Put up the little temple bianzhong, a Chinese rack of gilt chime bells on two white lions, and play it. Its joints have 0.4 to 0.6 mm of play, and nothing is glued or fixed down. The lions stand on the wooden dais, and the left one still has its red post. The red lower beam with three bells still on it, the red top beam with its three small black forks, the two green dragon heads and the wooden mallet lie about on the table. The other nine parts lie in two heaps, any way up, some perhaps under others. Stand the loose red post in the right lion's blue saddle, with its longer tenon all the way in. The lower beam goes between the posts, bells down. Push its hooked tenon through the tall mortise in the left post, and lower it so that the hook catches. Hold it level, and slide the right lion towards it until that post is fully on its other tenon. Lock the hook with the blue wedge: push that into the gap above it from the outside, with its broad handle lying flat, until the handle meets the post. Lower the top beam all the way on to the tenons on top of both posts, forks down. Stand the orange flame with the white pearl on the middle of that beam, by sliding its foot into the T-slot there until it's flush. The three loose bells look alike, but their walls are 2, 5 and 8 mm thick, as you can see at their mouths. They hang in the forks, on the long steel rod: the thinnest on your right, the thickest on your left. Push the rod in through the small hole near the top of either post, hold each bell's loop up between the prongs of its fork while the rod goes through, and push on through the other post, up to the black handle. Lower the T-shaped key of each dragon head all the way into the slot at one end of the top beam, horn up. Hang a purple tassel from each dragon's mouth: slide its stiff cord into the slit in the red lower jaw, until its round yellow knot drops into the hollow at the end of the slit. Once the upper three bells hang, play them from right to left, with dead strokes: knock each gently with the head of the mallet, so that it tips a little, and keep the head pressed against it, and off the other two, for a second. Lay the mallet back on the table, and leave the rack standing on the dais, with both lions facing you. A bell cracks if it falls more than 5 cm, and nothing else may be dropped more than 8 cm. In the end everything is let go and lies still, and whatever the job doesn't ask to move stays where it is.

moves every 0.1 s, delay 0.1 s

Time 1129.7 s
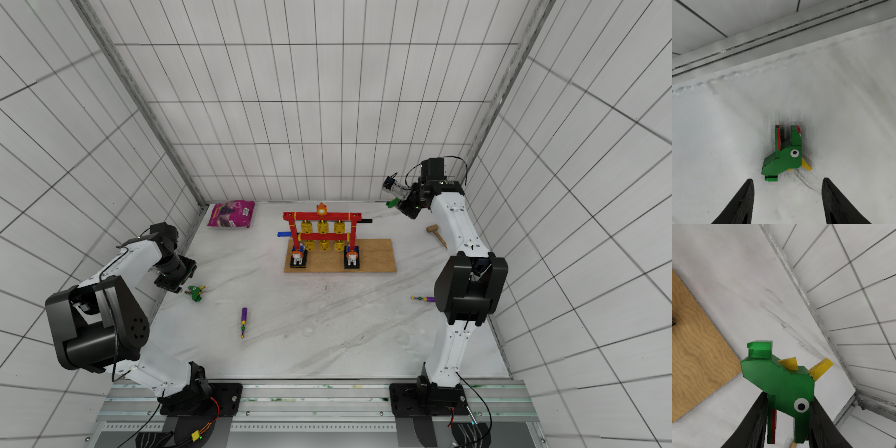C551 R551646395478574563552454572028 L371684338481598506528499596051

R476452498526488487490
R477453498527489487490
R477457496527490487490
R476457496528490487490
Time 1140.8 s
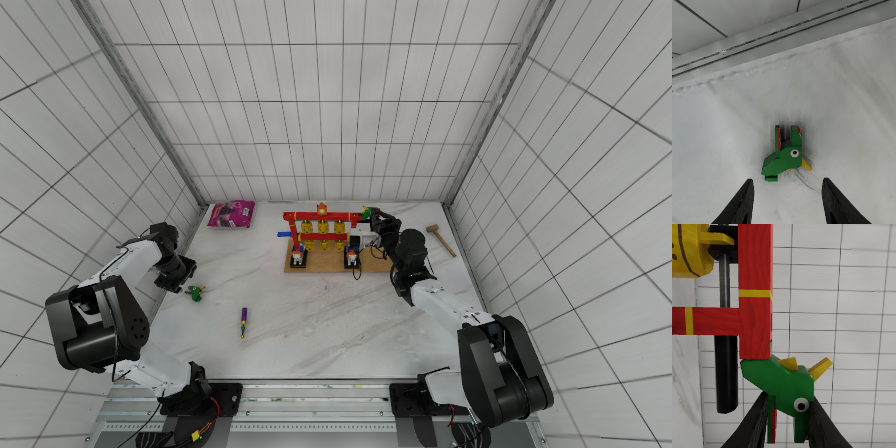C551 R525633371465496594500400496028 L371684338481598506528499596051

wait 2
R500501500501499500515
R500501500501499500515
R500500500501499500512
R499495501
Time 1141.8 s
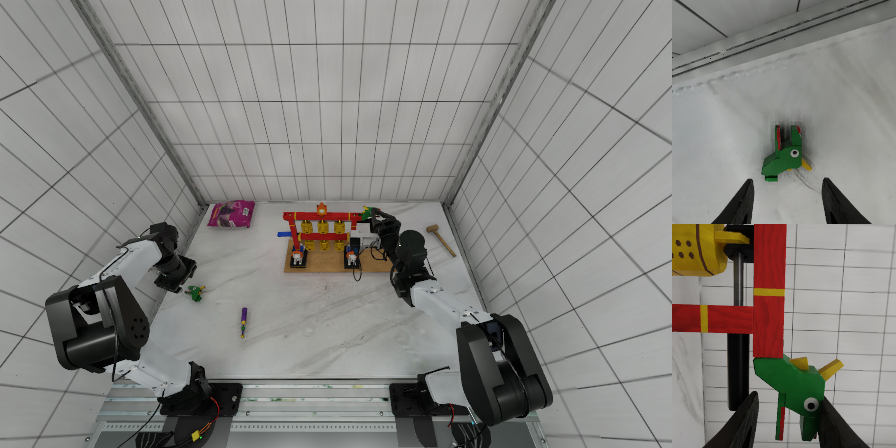C551 R526634371465498593499400497041 L371684338481598506528499596051

R499494500
R499494500
R499494500
R499494500
R499495500
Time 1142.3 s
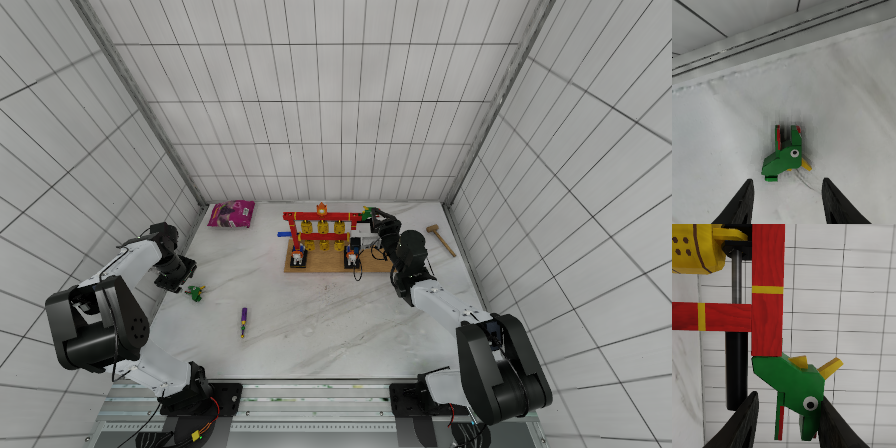C551 R526634371465497593499400496041 L371684338481598506528499596051

R499495500
R499496500
R499496500
R499498500
hold
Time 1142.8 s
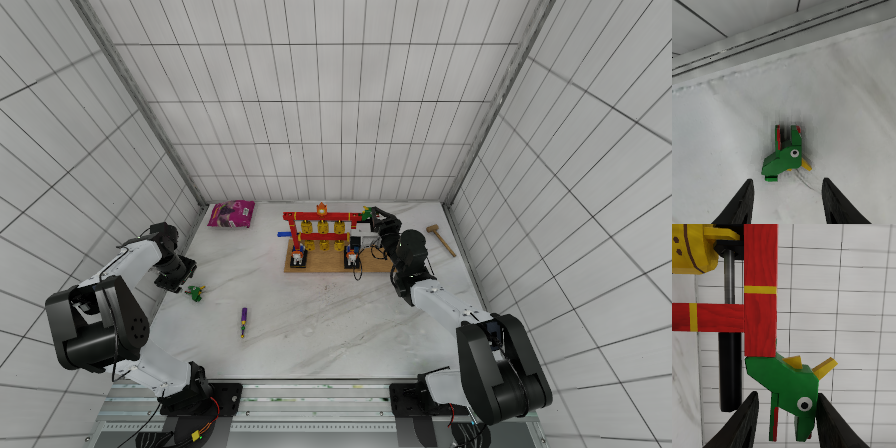C551 R526633372465496593500400496041 L371684338481598506528499596051

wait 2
R505501487
R511502473499500500500
R520515473493503498500
R527527480487505496500
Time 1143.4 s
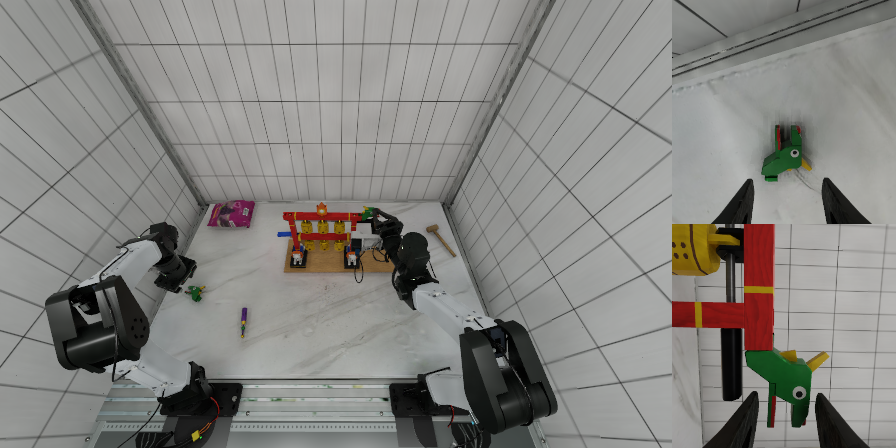C551 R529631366465495594500400495041 L371684338481598506528499596051

R529543496479508494500
R529559504473508492500
R520553503476506493500
R522548504477507493500
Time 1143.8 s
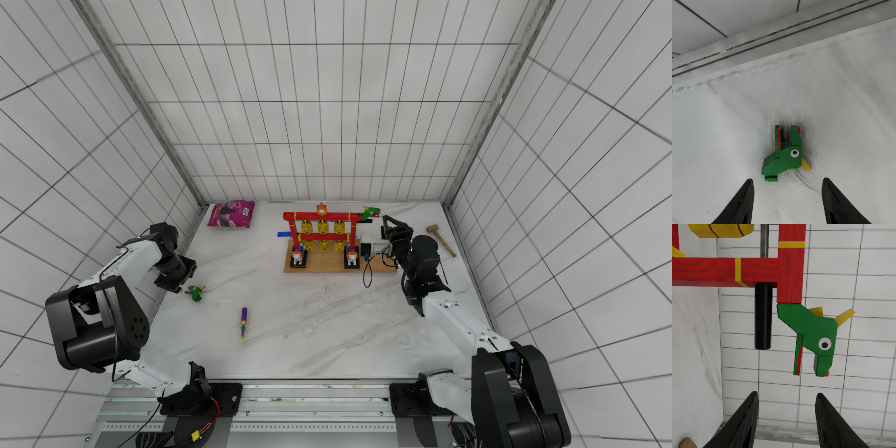C551 R536642366472514595497401513041 L371684338481598506528499596051

R524548504476507493500
R522541503480506493500
R525545499478507493500
R526548495476507492500
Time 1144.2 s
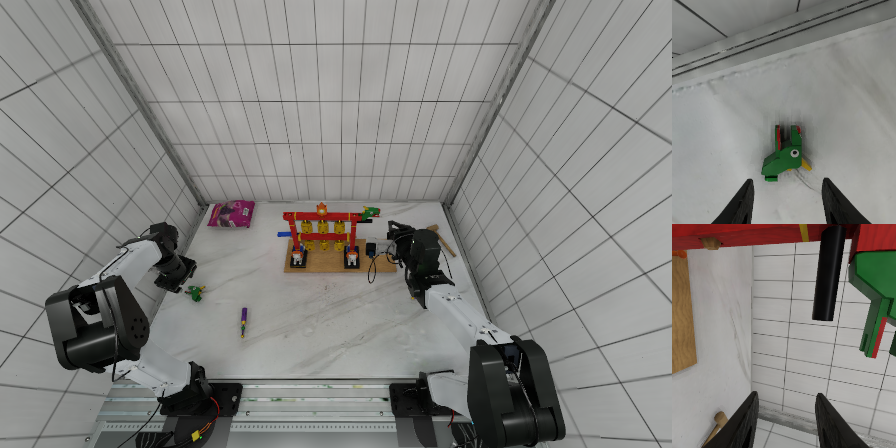C551 R542650368478531593494405530041 L371684338481598506528499596051

R522540495479506493500
R525542492477506493500
R527545487475506494500
R522538488479505494500
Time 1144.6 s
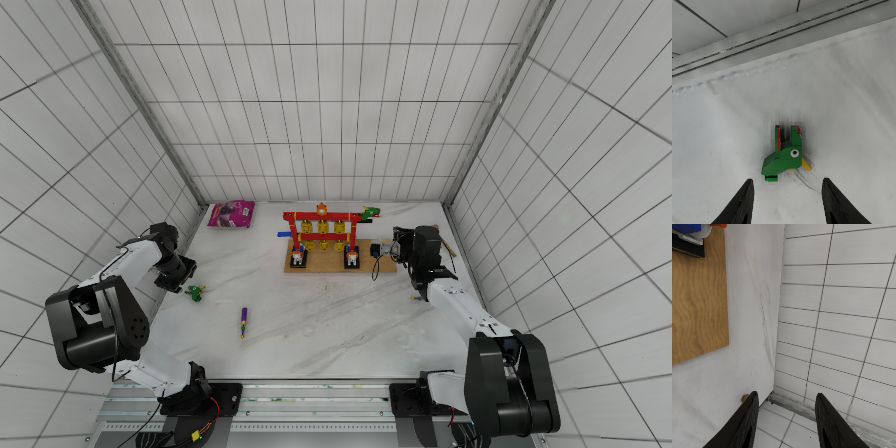C551 R550659368486547587494412547041 L371684338481598506528499596051

R523541483477505494500
R524543479474505494500
R530544474471506495500
R532546469468507495500
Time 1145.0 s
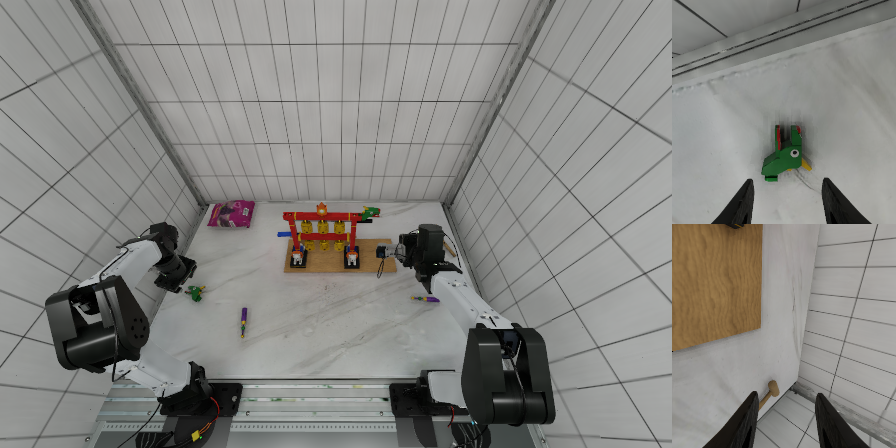C551 R557667365494563577495423563041 L371684338481598506528499596051

R530546461467506496500
R527544457466505496500
R525541451465505497500
R524537448465505498500
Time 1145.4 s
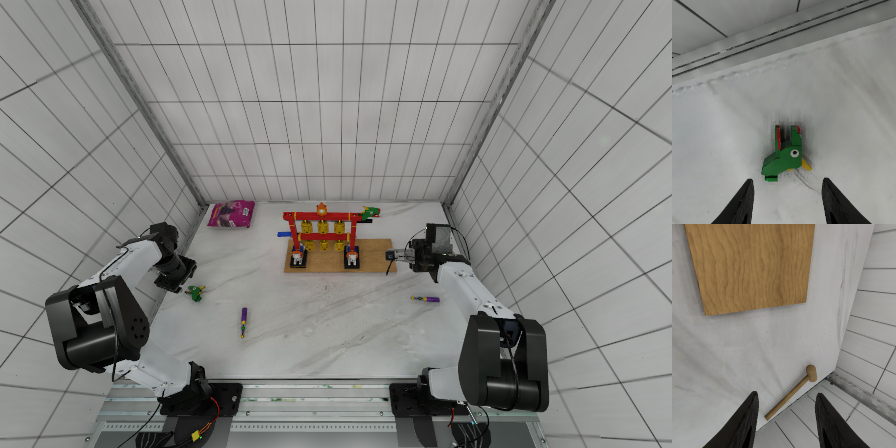C551 R565674359500579561499439579041 L371684338481598506528499596051

R522533444464504499500
R520530440464504500500
R516525440465503501500
R512521441467502502500
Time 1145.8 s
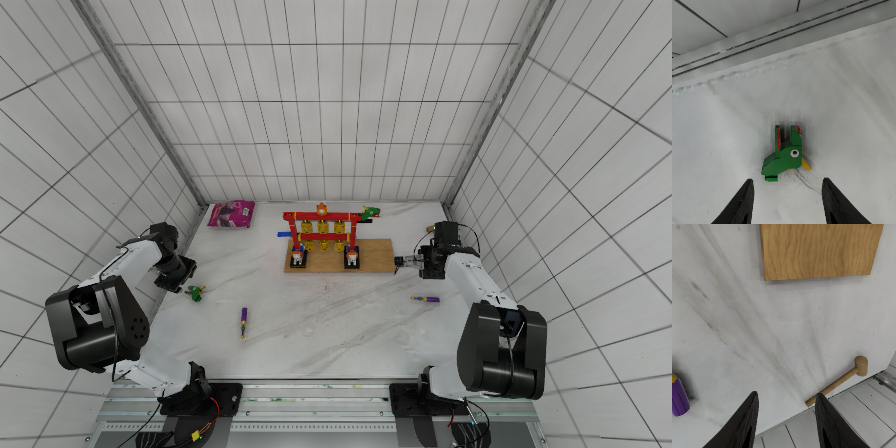C551 R573680347503593536506464593041 L371684338481598506528499596051

R508517446470501502500
R503514456477499502500
R501511459479499502500
R501509462481499502500
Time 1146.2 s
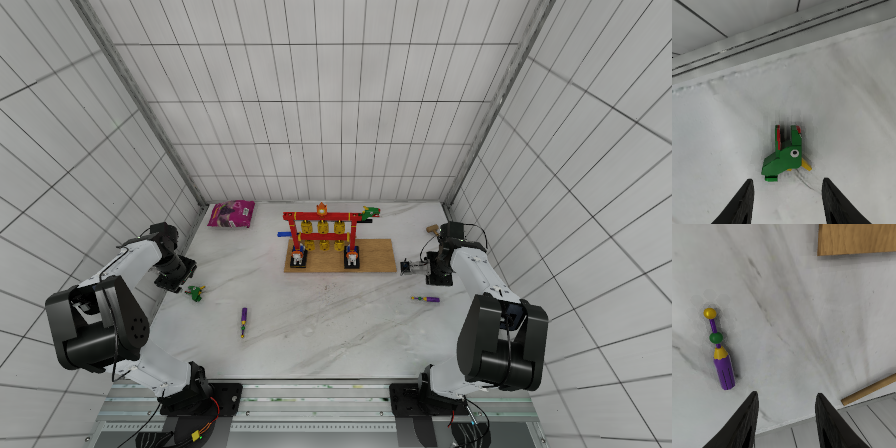C551 R575682341503597524508476597041 L371684338481598506528499596051

R502507464482499502500
R501507466483499503500
R500506467483499503500
R499506468484499503500
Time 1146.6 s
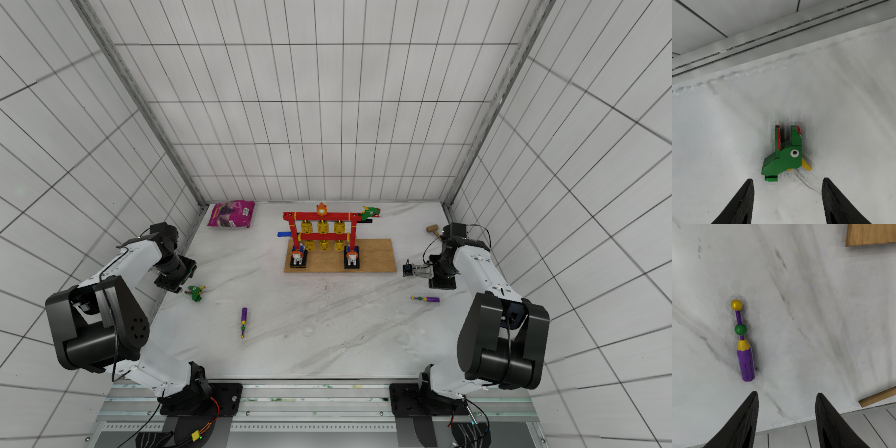C551 R577682337502599516510484598041 L371684338481598506528499596051

R499506468484499503500
R499506468484498503500
R498506471486498502500
R497505474488498502500
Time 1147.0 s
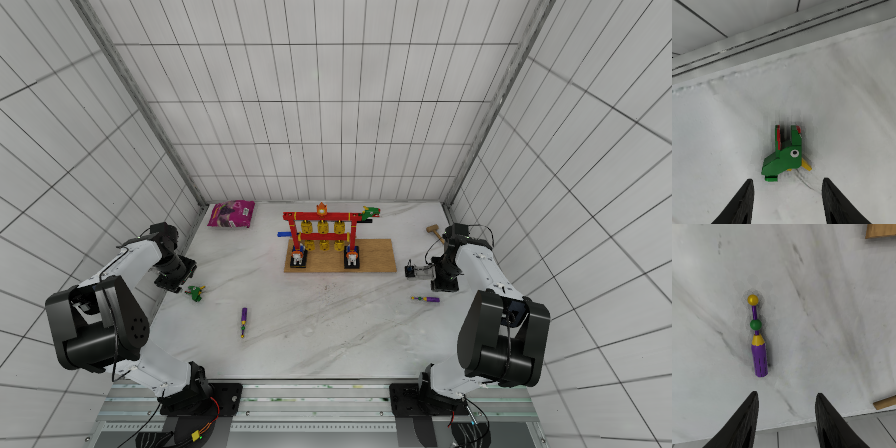C551 R578682334502599511511489599041 L371684338481598506528499596051

R496505476489498502500
R496505477489498502500
R496505478489498502500
R497505478490498502500
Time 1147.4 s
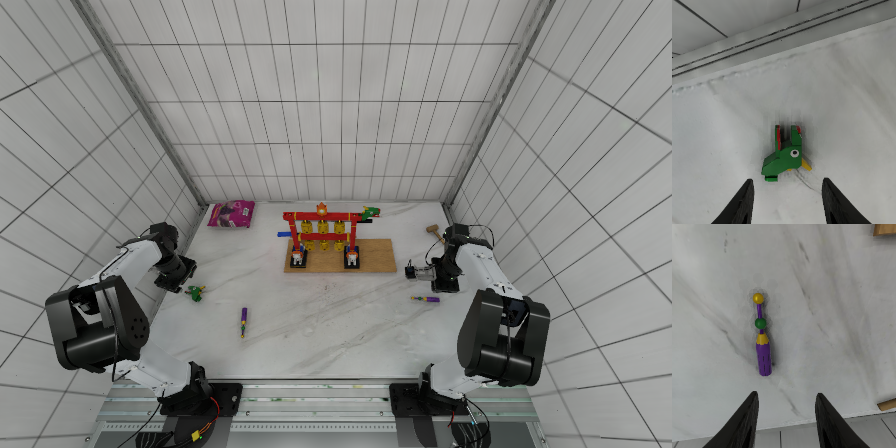C551 R578683333502600509511491599041 L371684338481598506528499596051

R497504481491498502500
R498503484493498502500
R498503488494499501500
R498502493496499501500
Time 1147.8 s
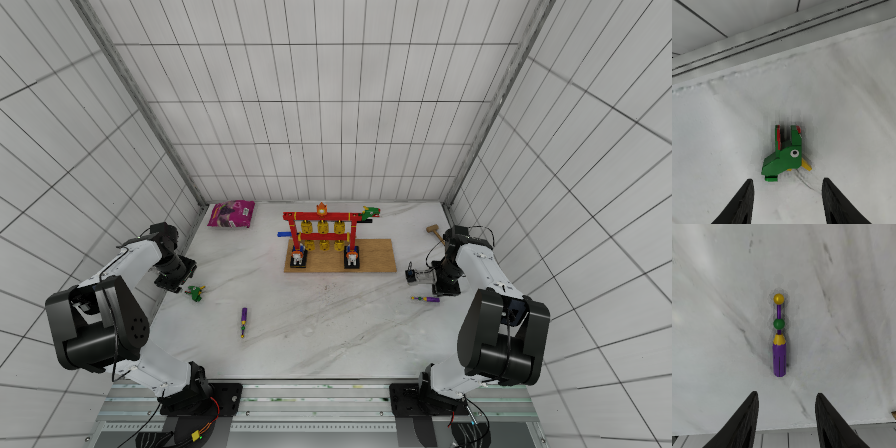C551 R577683329500600503509497600041 L371684338481598506528499596051

R499502496
hold
hold
hold
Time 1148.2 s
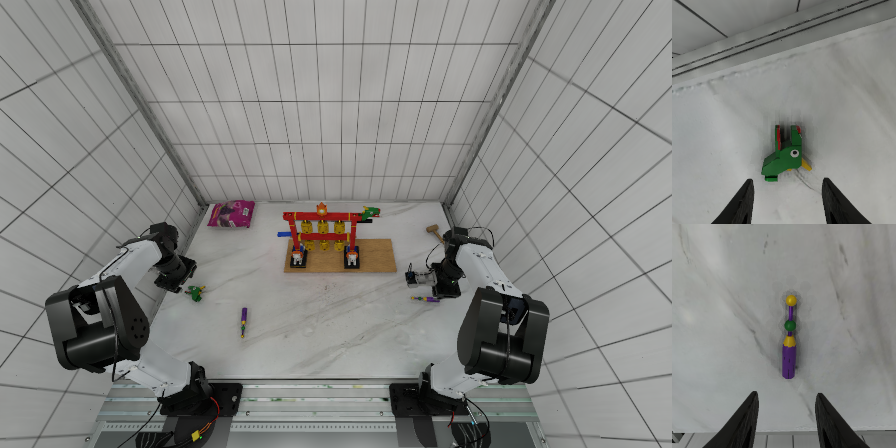C551 R577684328500600500509500600041 L371684338481598506528499596051

R500512501
R500522501
R500524501
R500523504
R501519508504501499500
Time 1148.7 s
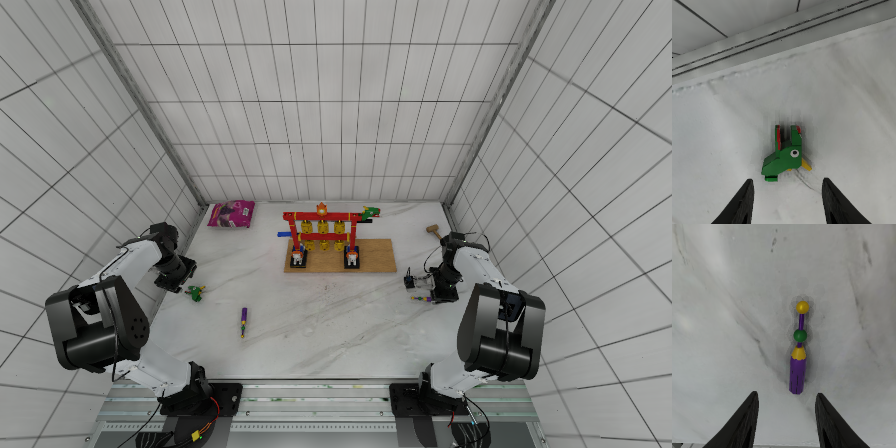C551 R576690326499600497509503600041 L371684338481598506528499596051

R501516508505501499500
R501515507504501500500
R501513507503501500500
R501512507503501500500
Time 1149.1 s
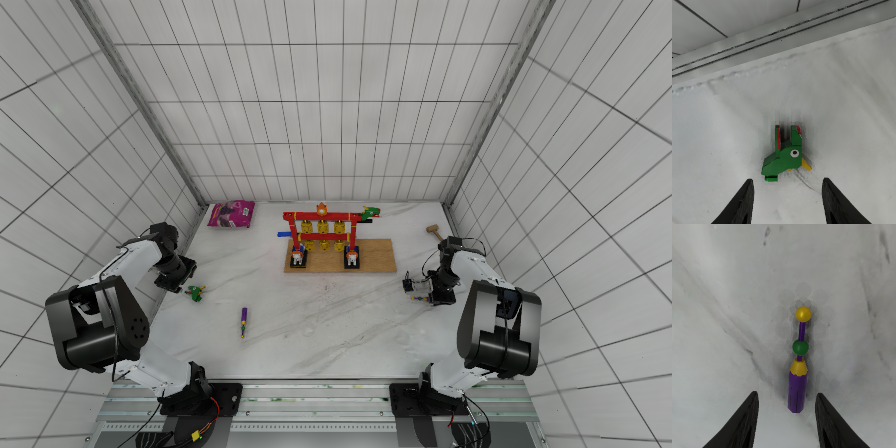C551 R577694327499600499509501600041 L371684338481598506528499596052

R500510505
R500509504
R500510504
R500511504
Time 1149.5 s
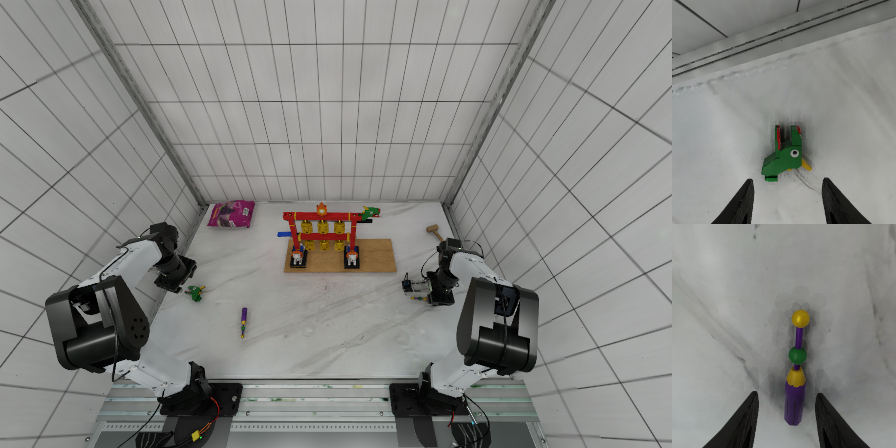C551 R577697327500600500509500600041 L371684338481598506528499596052

R500510504
R500507504
R500504504
R500503504
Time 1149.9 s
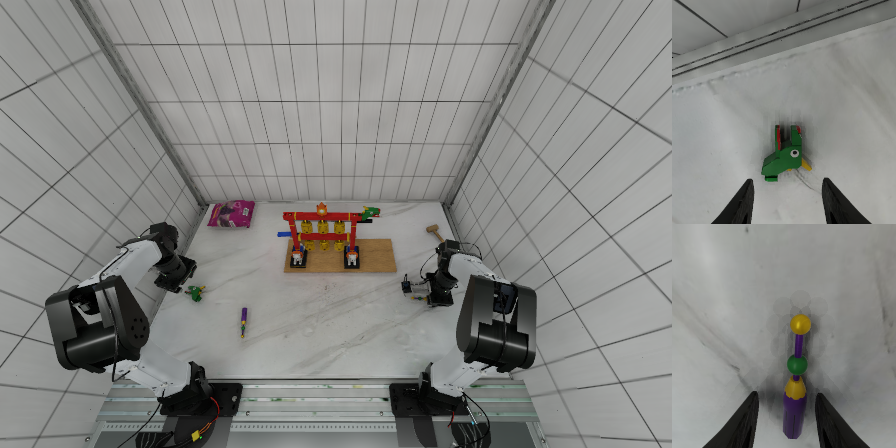C551 R577698327500600500509500600041 L371684338481598506528499596052

R499503503
R499503502
R499502502
R499501502
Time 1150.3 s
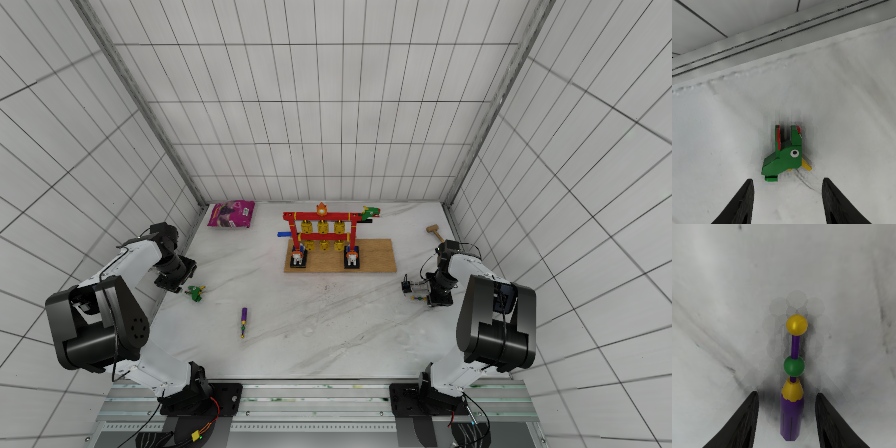C551 R577699328500600501509499600041 L371684338481598506528499596052

hold
hold
hold
hold
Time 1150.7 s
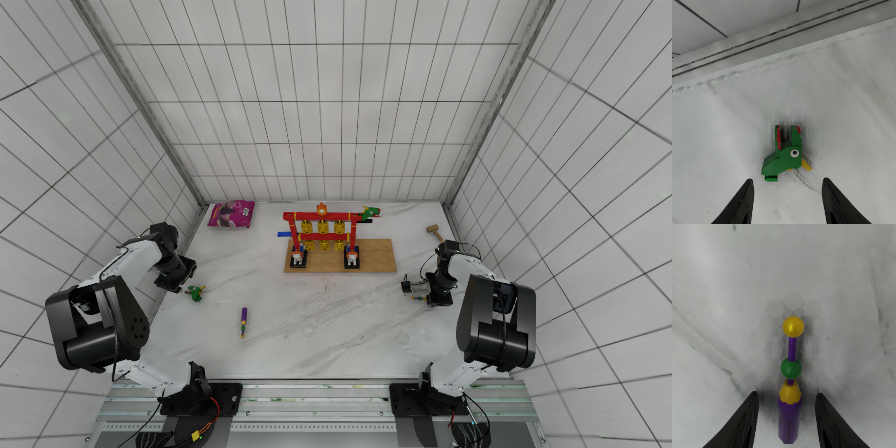C551 R577699328499600501509499600041 L371684338481598506528499596052

hold
R500500500500500500464
R500500500500500500464
R500500500500500500482
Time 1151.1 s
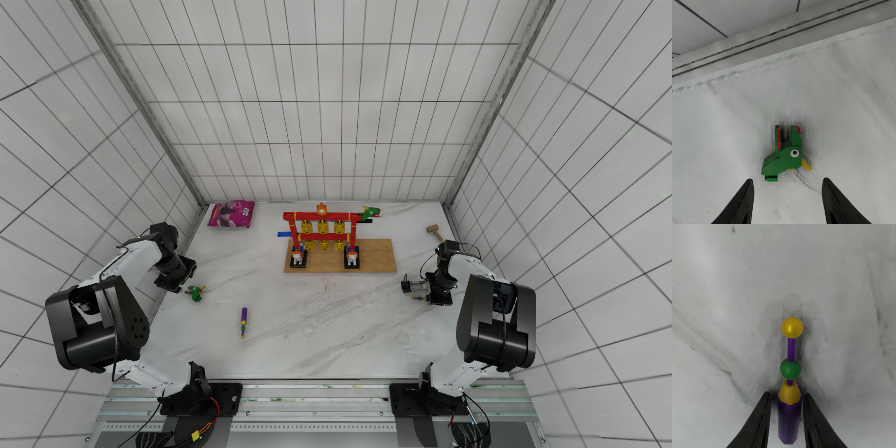C551 R577699328499600501510499600014 L371684338481598506528499596052

R500500500500500500493
R500500500500500500493
R500500500500500500493
R500491500
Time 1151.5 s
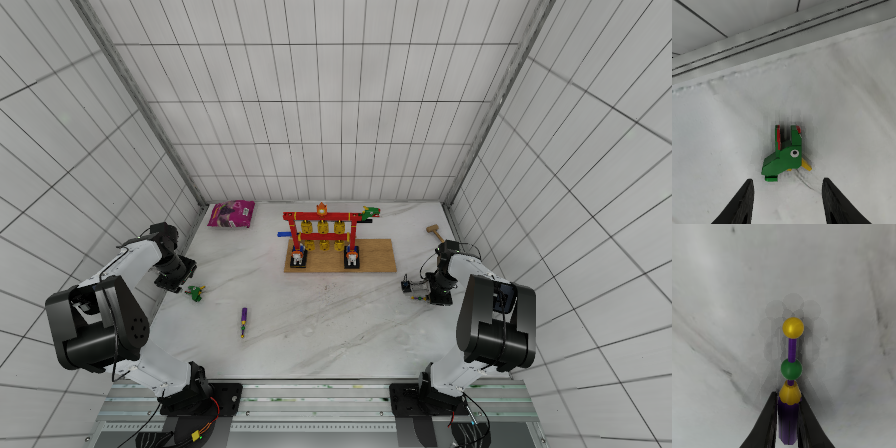C551 R577699328499600501510499600014 L371684338481598506528499596052

R500482500
R500469499
R500457501
R500463500
R500474497
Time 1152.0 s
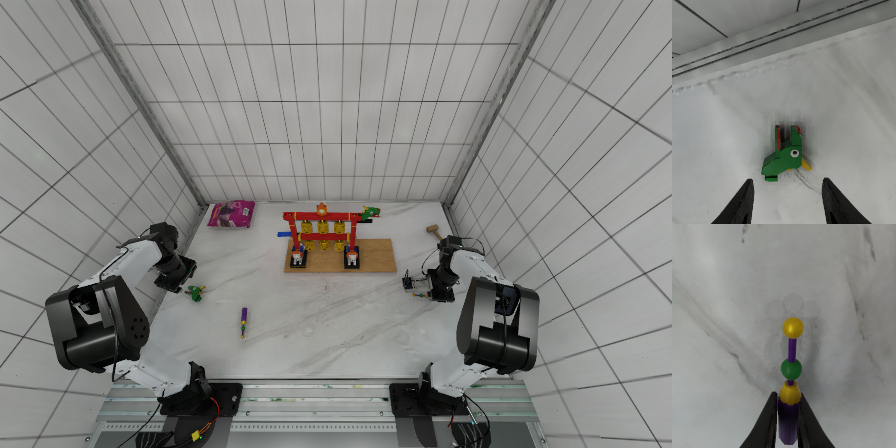C551 R577691330500600502510498600014 L371684338481598506528499596052

R499487493
R499491494
R500491497
R500491499
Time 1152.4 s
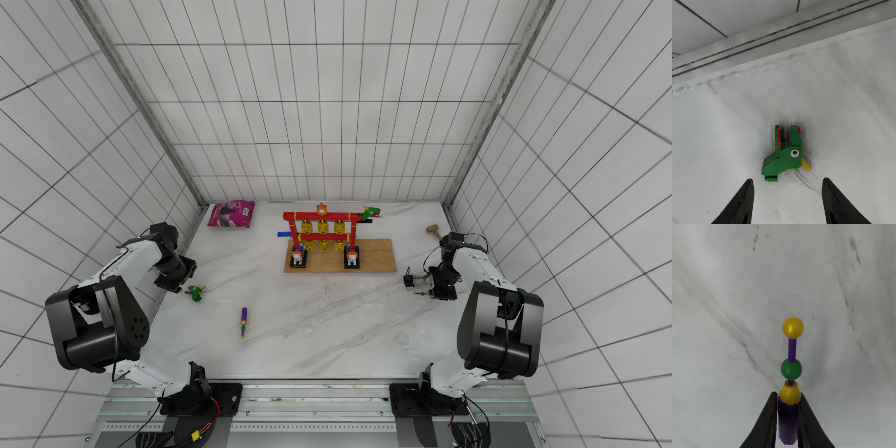C551 R576690328499600500510500600014 L371684338481598506528499596052

R501492500
R501493502
R501496502
R501498501
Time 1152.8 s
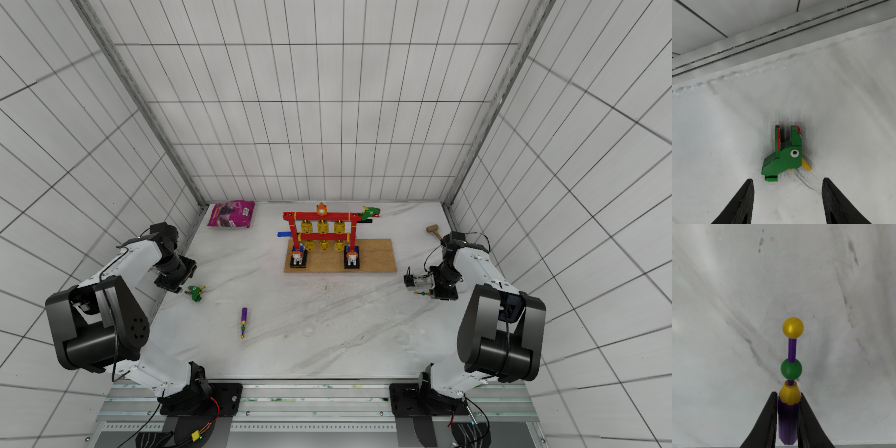C551 R577688328499600501510499600014 L371684338481598506528499596052

hold
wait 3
R497503513506505502490
R493505525512510504490
R491506536517515506490
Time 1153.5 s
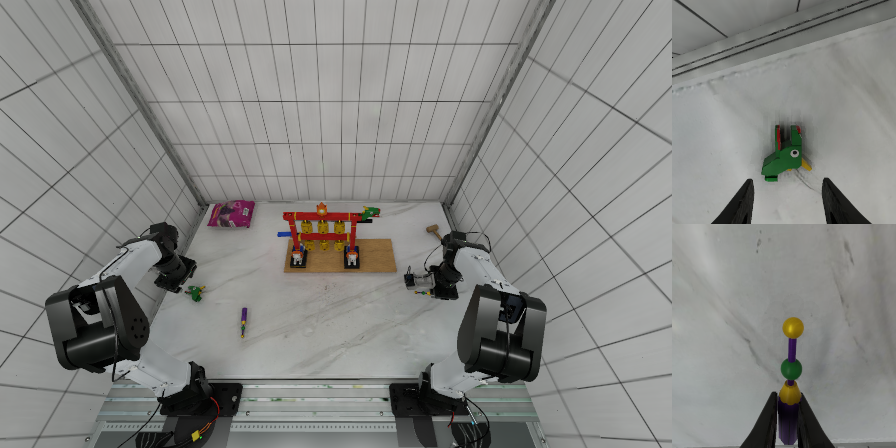C551 R576688330498600504513496599014 L371684338481598506528499596052

R489507541520517508490
R488506541520518510490
R486503543521518512490
R484499545522517513490
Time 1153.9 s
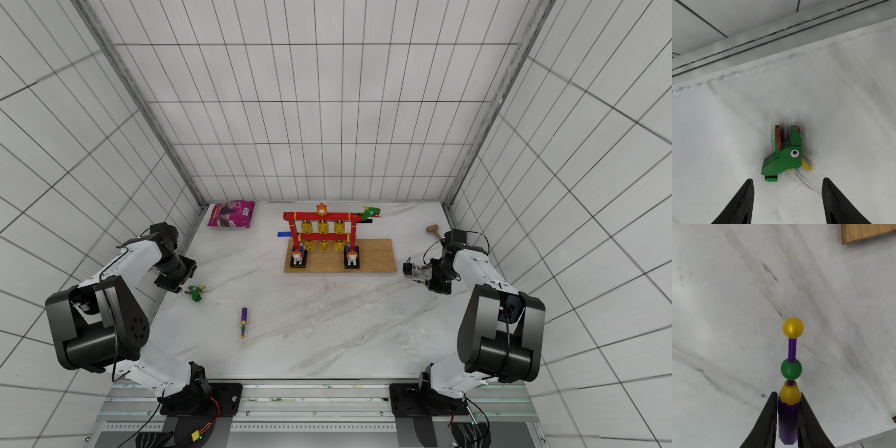C551 R575689340493597522531481593014 L371684338481598506528499596052

R483497545522517515490
R482494544522516516490
R482490544523515517490
R481486544523514518490
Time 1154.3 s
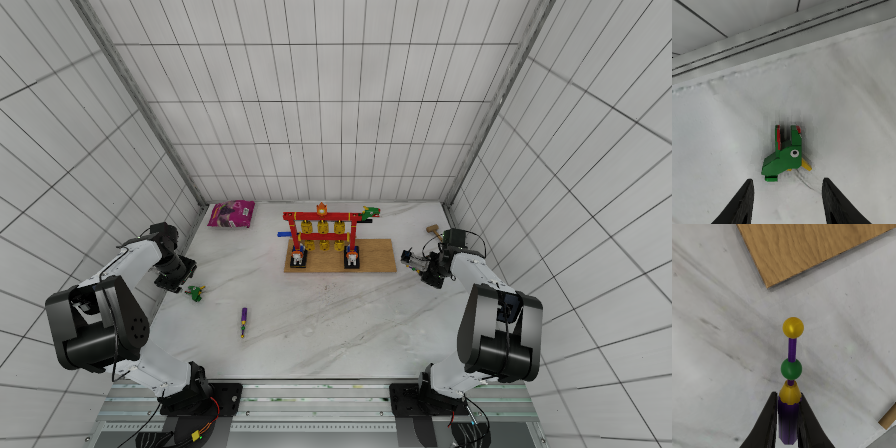C551 R571688350486590541549470582014 L371684338481598506528499596052

R480483543523513520490
R480478542523511521490
R479475540523510522490
R477471537523508523490
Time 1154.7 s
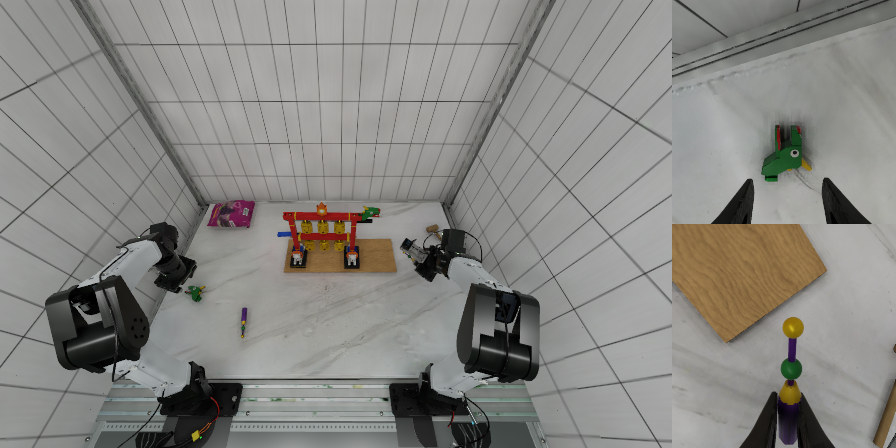C551 R567684360478578559565467569014 L371684338481598506528499596052

R476469535523507524490
R475465531522505525490
R474461529522503525490
R473458524522501525490
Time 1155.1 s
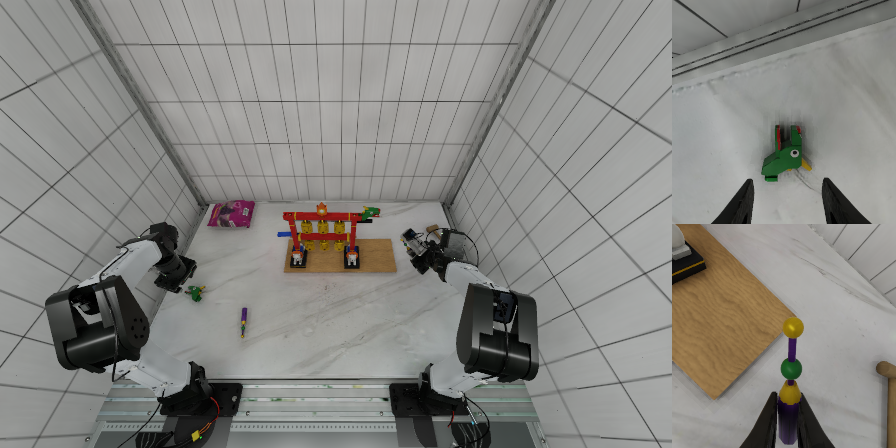C551 R561677369467559574578473557014 L371684338481598506528499596052

R472456520522499526490
R471454514521496526490
R471450510521494527490
R469448504520492526490
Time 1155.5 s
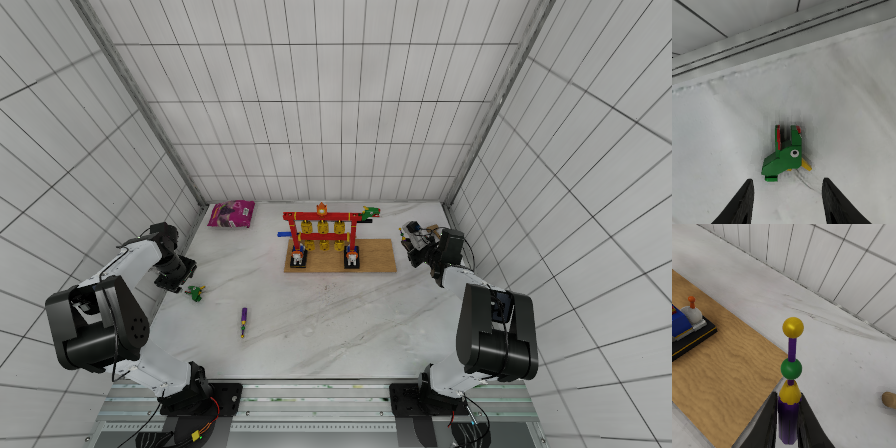C551 R555667372454537581583485554014 L371684338481598506528499596052

R468447498519490526490
R466448491518487525490
R465447485517485524490
R466454486515486519490
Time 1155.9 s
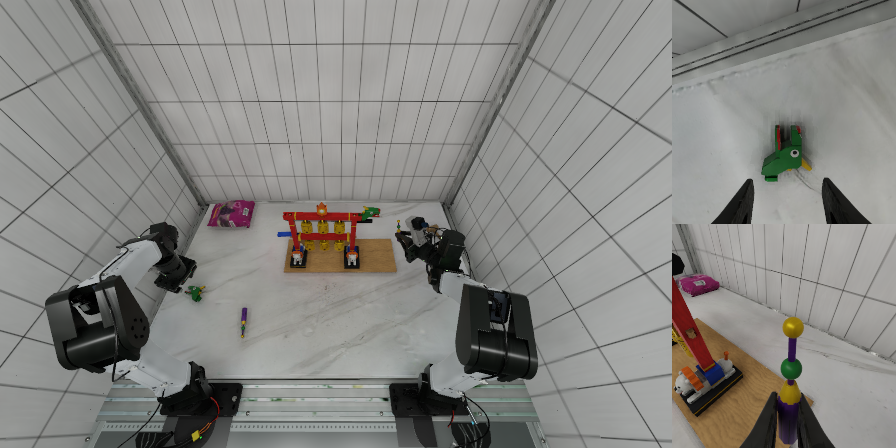C551 R548658371442518580581498559014 L371684338481598506528499596052

R469461489513488515490
R477471493511492509490
R481481497508495505490
R484490499506497503490
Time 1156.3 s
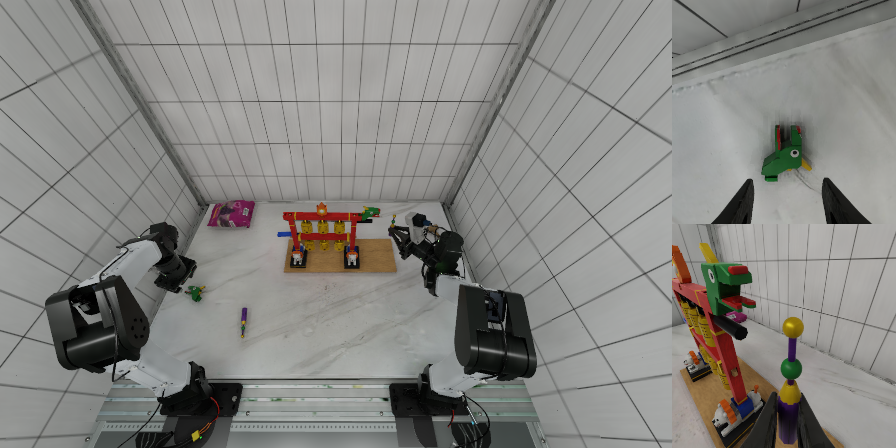C551 R541649369434504575575502566014 L371684338481598506528499596052

R484494501505498502490
R488495502505499502490
R491497504504500501490
R492498506504501501490
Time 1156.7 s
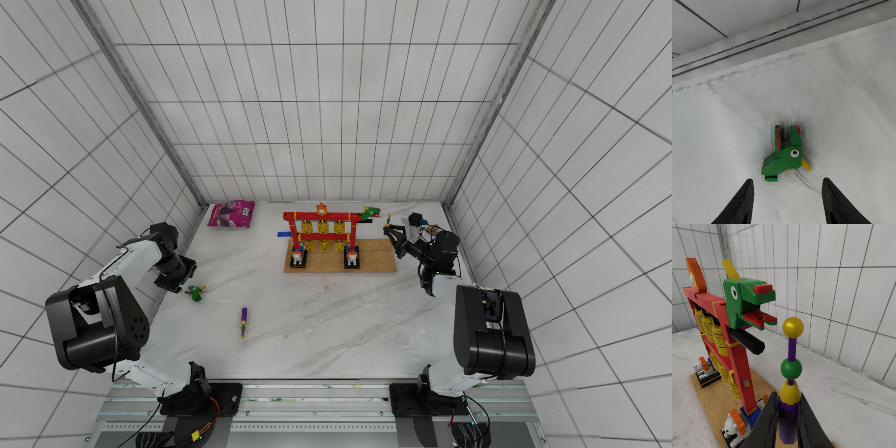C551 R536648369431503572572502569014 L371684338481598506528499596052

R491499507503501501490
R490499508504501500490
R492497509504502500490
R495496508504502500490
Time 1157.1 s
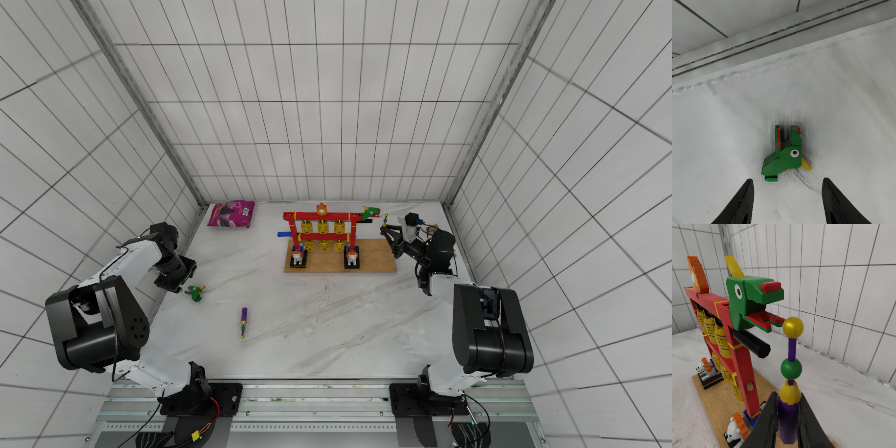C551 R534648370430503572572503570014 L371684338481598506528499596052

R497497507504502500490
R498498506504502500490
R498499505504502500490
R498499505503502500490
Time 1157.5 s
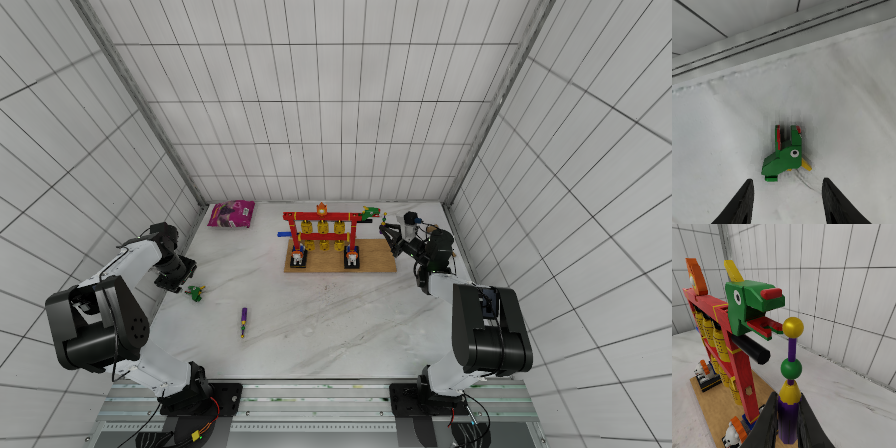C551 R534648370431502572572502569014 L371684338481598506528499596052

R498499505504502500490
R499498504504501500490
R500496503504501500490
R500495501
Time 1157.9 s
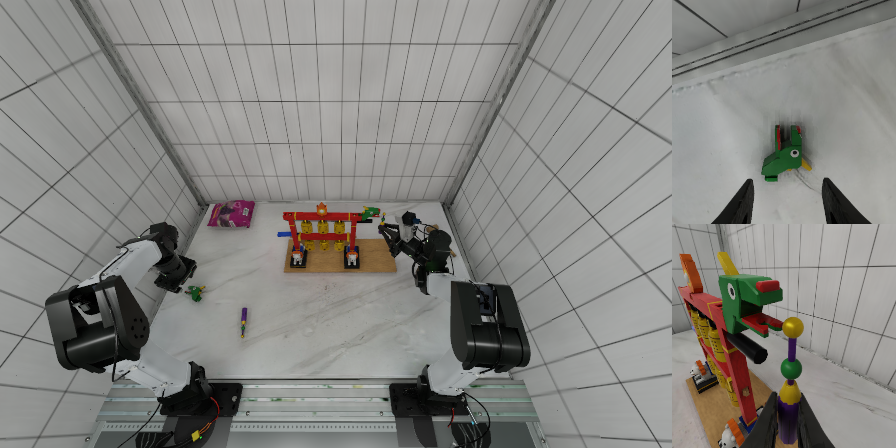C551 R533649371432502573573501568014 L371684338481598506528499596052

R500495500
R499498500
hold
hold
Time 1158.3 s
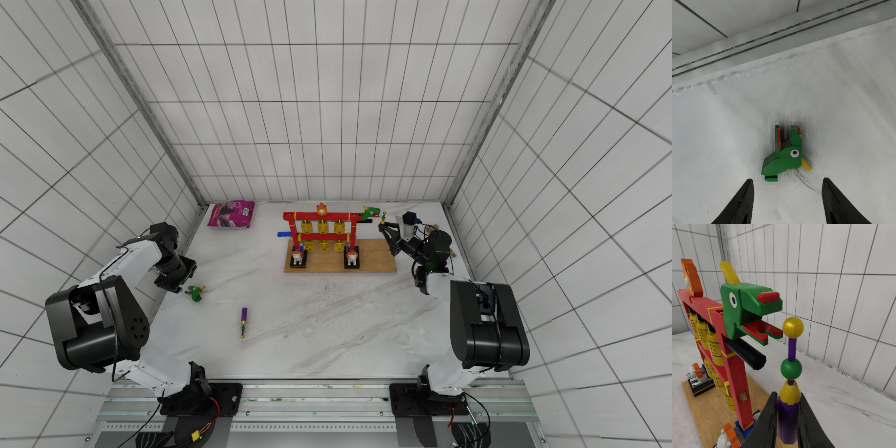C551 R533647371432500573573499568014 L371684338481598506528499596052

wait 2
R499502500
R498502500
R497502500
R496502500498500501490
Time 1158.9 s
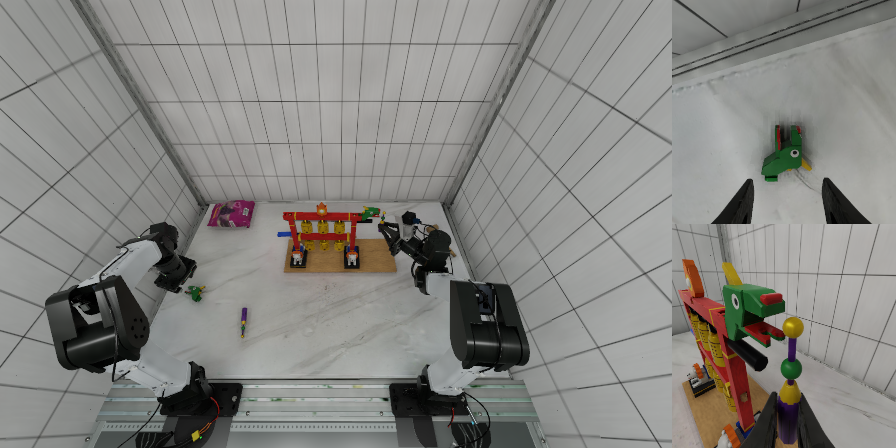C551 R533647371432500573573500568014 L371684338481598506528499596052

R497503500
R497503500
R499503500
R499503500
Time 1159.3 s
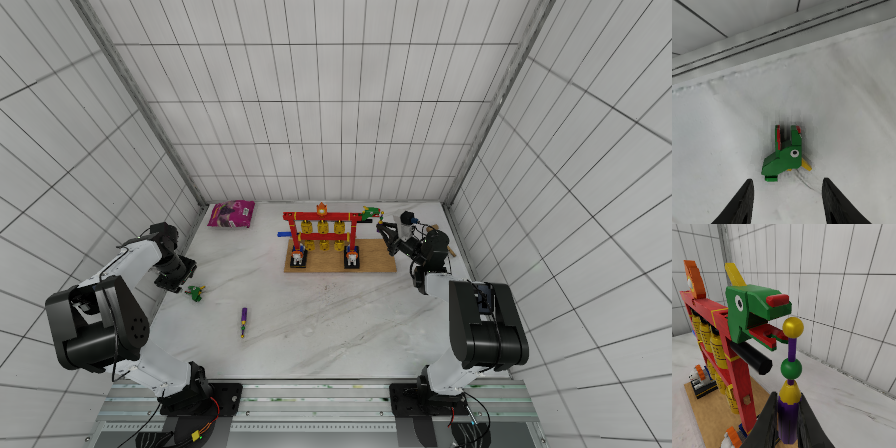C551 R531647371432500573573501568014 L371684338481598506528499596052

R500503500
R500503500
R499503500
R498503500
R497503500
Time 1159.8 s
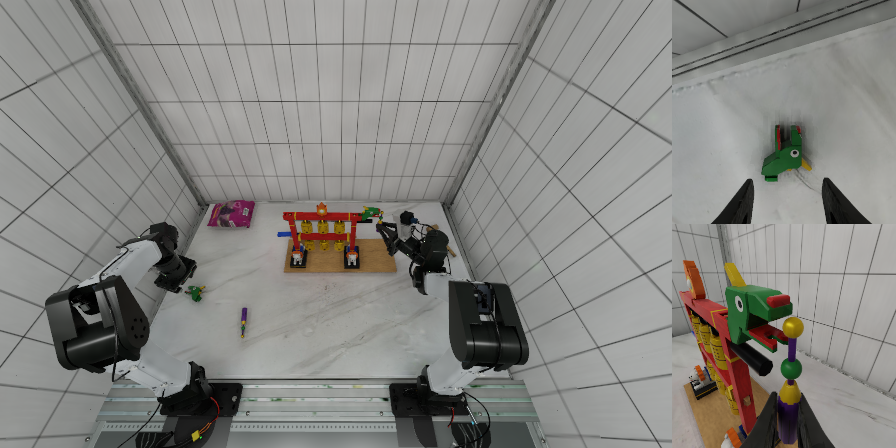C551 R531647371432500573573501568014 L371684338481598506528499596052

R497503500
R497503500
R497503500
R497503500
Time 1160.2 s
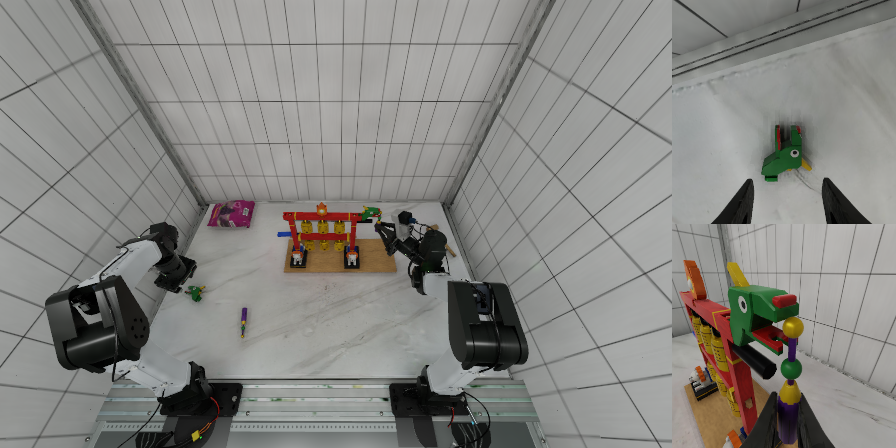C551 R530647371432500573573501568014 L371684338481598506528499596052

R497503500
R497503500
R497503500
R497503500
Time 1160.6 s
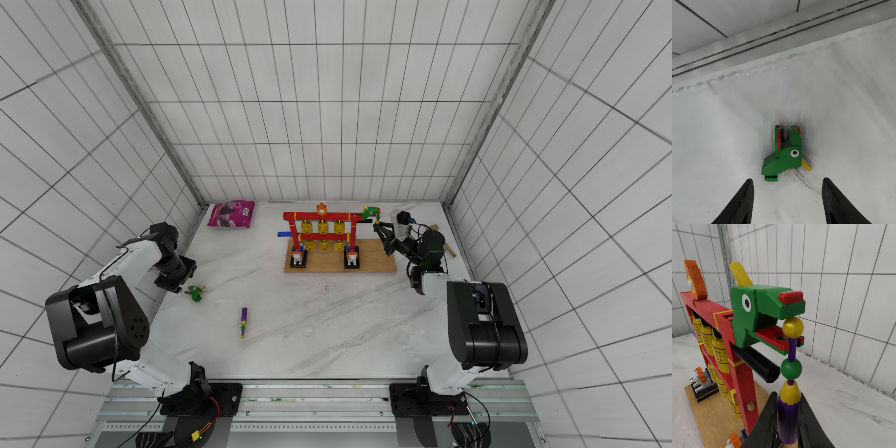C551 R529647371432500573573501568014 L371684338481598506528499596052

R497503500
R497503500
R497503500
R498503500
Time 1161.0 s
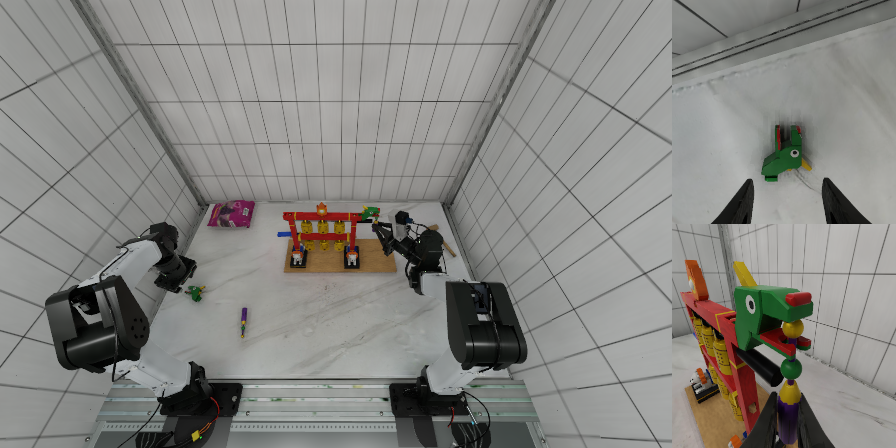C551 R528647371432500573573501568014 L371684338481598506528499596052

R499503500
R500503500
R500503500
R500503500
R500503500
R500502500
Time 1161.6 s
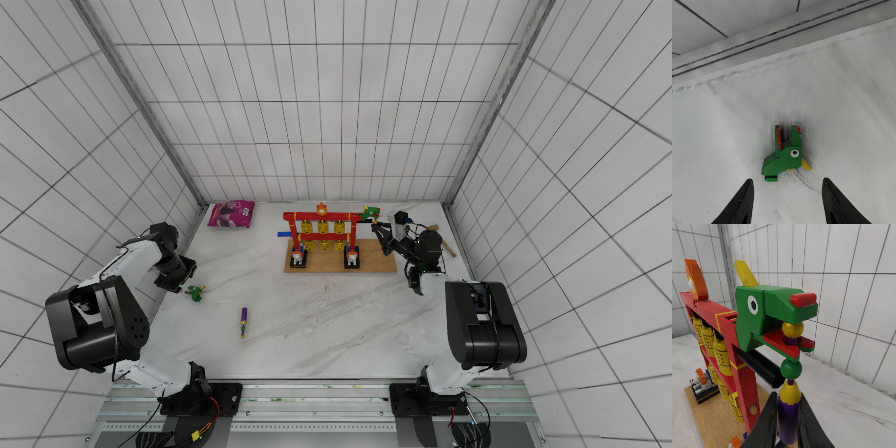C551 R528648372432500573573501568014 L371684338481598506528499596052

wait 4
R500501499
R500502499
R500503500500501500490
R500504499
R500504499
